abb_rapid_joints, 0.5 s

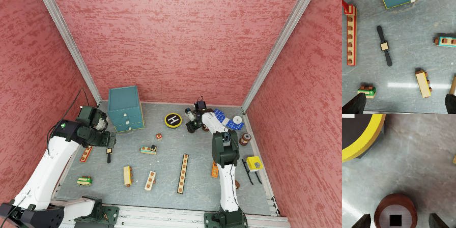R joints 12 137 114 -48 -10 -24, 523 -165 36, 28 22 -93, 62 -78 0, 69. L joints -8 73 85 -80 -3 -8, 261 278 259, 36 1 -93, 0 -100 0, 94. Camera -78 -48 896, 63 3 -77, 6 -100 1
T_ROB_R: MoveAbsJ [11.8,136.6,113.8,-47.5,-10.0,-24.3], vmax, fine, tool0;
T_ROB_R: g_MoveTo 69.3;
T_ROB_L: MoveAbsJ [-8.1,73.1,85.0,-80.3,-3.4,-7.9], vmax, fine, tool0;
T_ROB_L: g_MoveTo 93.6;

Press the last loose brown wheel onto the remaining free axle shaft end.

T_ROB_R: MoveAbsJ [12.1,137.2,112.3,-46.6,-9.6,-23.6], vmax, fine, tool0;
T_ROB_R: g_MoveTo 69.5;
